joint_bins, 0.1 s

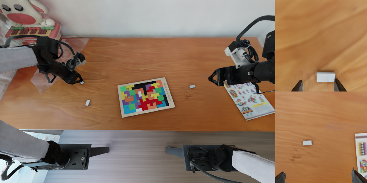R joints -12 76 60 -49 -10 -20, 310 -343 151, 44 9 -89, 19 -98 -1, 92. L joints 6 106 66 -37 11 44, 373 323 32, 24 -16 -96, -62 -78 -2, 41. Camera 53 -1 558, 42 1 -91, 1 -100 0

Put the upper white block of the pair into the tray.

128 128 128 128 128 128 254 127 128 127 128 128 128 111
